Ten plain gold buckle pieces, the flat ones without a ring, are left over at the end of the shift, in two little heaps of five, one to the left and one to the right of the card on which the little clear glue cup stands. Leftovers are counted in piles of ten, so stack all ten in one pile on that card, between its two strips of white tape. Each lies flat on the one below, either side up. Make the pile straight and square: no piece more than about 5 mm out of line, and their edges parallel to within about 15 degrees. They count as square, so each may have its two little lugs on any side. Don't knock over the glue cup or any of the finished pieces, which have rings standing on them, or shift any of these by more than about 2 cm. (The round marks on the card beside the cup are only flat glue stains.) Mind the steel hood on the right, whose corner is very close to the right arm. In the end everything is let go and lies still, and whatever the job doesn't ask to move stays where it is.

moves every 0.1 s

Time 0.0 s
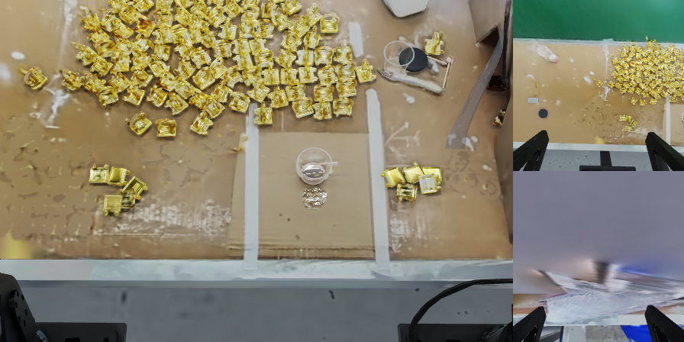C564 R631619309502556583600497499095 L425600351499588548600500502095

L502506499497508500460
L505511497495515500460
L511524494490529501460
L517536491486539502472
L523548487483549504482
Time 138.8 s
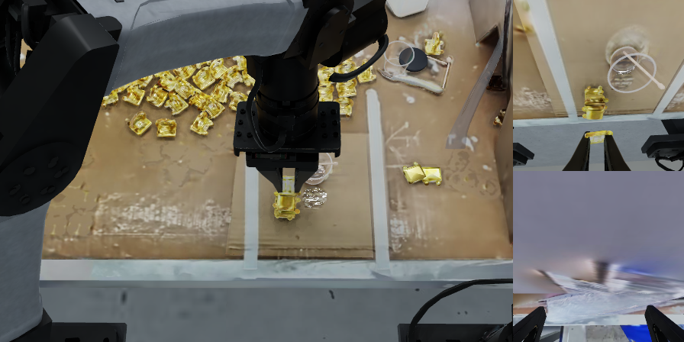C564 R631619309502556583600497499094 L506664324504596473600495497015

L502492499501500494500
L502490499501500494500
L502489498501500494500
L501489498500500494500
L501488498500500495500
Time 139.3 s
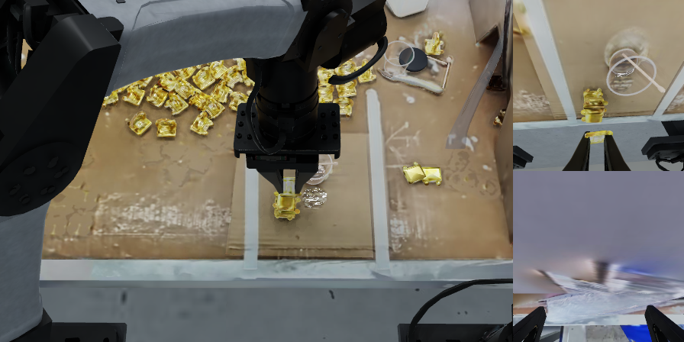C564 R631619309502556583600497499094 L506665324505596473600494496015

L501488498500500495500
L501488498501500495500
L501488498501500495500
L501488498500500495500
L501488498500500495500
L501488498501500495500
L501488498501500495500
L501488498500500495500
L501488498500500495500
L501488498501500495500
L501488498501499495500
L501488498501499495500
L501488498500499495500
L501488498500500495500
L501488498500500495500
L501488498500499495500
L501488498500499495500
L501488498501499495500
L501488498501499495500
L501488498500499495500
L501488498500500495500
L500493498501499494500
L499498498501499494500
L499501497501499494500
L501500499502499493500
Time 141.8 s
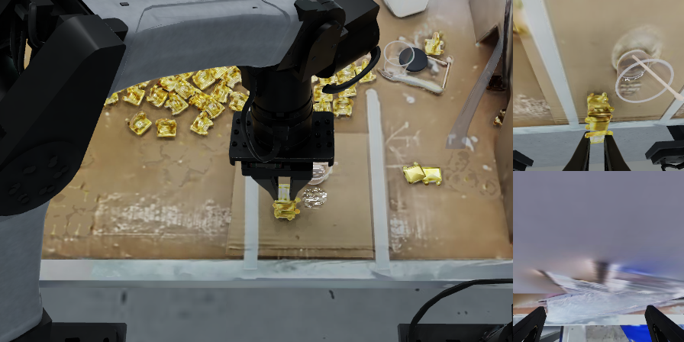C564 R631619309502556583600497499094 L505668324504596473600495496015

L503498500502499492500
L504497501502499492500
L504495502502499493500
L503497501502499494500
L502497502502499495500
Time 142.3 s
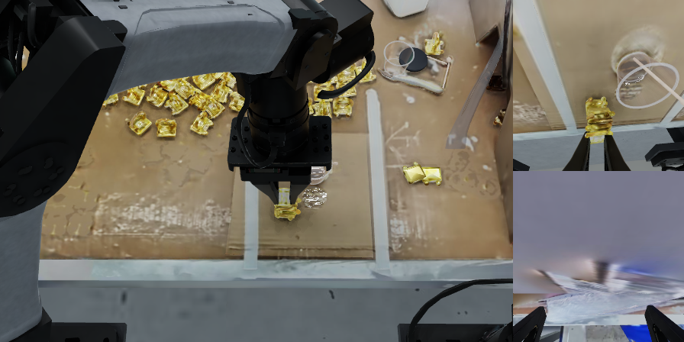C564 R631619309502556583600497499094 L505669323507596473600492497015

L502496502502499495500
L502496502502499495500
L502496502502500495500
L502496502502500495500
L502496502502500495500
L502496502502500496500
L502496502502500496500
L502496502502500496500
L502496502502500496500
L503496501502500495500
L502496501502500496500
L502496502502500496500
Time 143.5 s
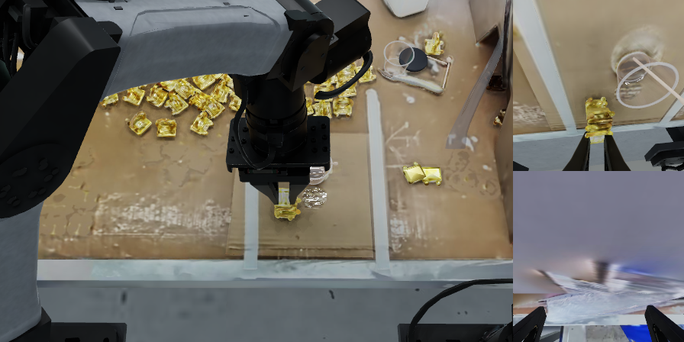C564 R631619309502556583600497499094 L505669323508596474600491497015

L502496502502500496500
L502496502502500496500
L502496502502500496500
L502496502502500497500
L502496502502500497500
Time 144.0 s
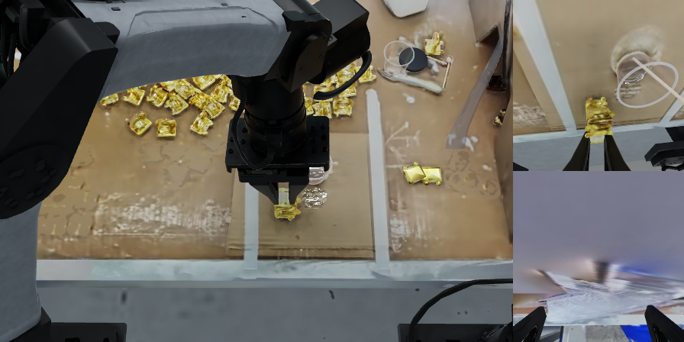C564 R631619309502556583600497499094 L505669323509596474599490497015

L503496502501500497500
L502496501501500497500
L502496502501500497500
L502496502501500497500
L502496501501500497500
L502496501501500497500
L503496501501500497500
L503496501
L503496501
L503495502502500497500
L503493502502500497500
L503494502502500497500
L503494502502500497500
L502494501
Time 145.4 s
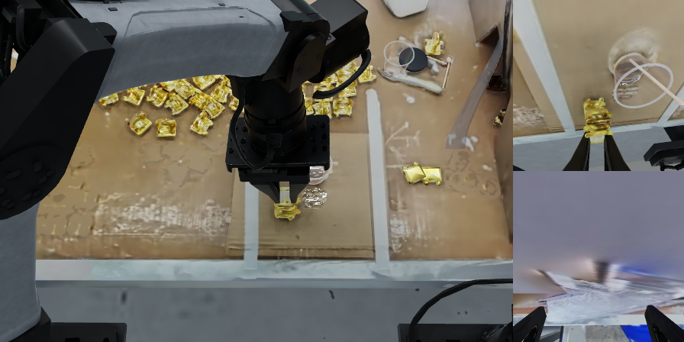C564 R631619309502556583600497499094 L505669324510596475599489497015

L501494501
L501494501
L501494501
L501494501
L501494501
L501494500
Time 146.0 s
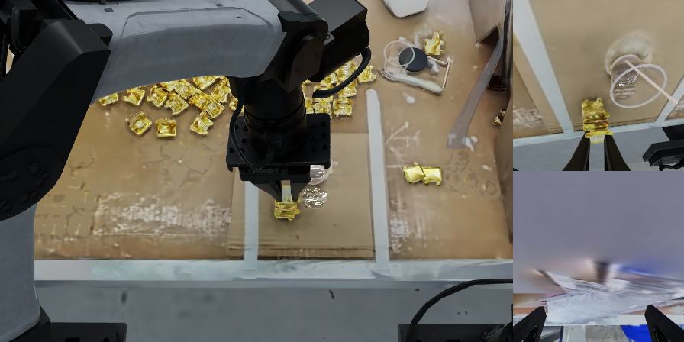C564 R631619309502556583600497499094 L506669324512596476599487497015

L500495499
L499497499
L499499498
L499499498
L499499498
L498499498
L498499498
L498499498
L498499498
L498499498
L499499498
L499499498
L499499498
L499499498
L499499498
L499499498
L499499498
L499499499
hold
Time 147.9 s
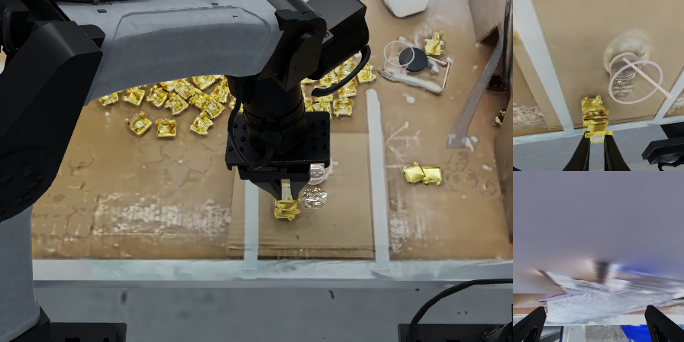C564 R631619309502556583600497499094 L506668324512596476599487497015

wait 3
L501501499
L502501497
L502502497
L502502498
L501502498
L501502498
L502502498
L502502499
L502502499
L502502499
L502502499
L502502499
L502502499
L502501499
L502501500
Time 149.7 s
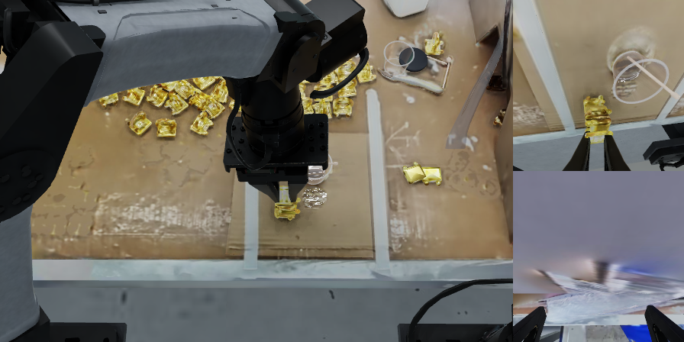C564 R631619309502556583600497499094 L505668324512596476599487497015

hold
hold
hold
hold
L501500499500500500520
L501500499500500500520
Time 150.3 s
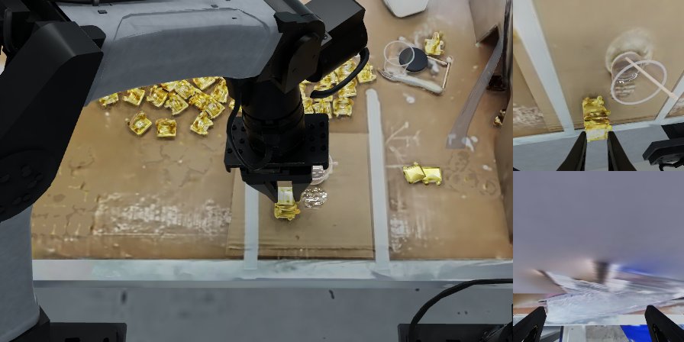C564 R631619309502556583600497499094 L505669324512596476599487497028

L501500499500500500513
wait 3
L504487502501500499500
L506473504503500497500
L508471505507509499500
L509474504511518500500
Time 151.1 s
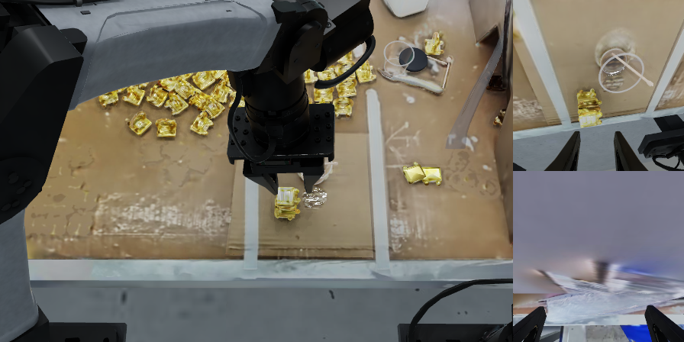C564 R631619309502556583600497499094 L508663324514597479598484493034

L514487504517533502500
L517498505522544503500
L530501513527551500500
L542503522530553496500
L554507530528550491500
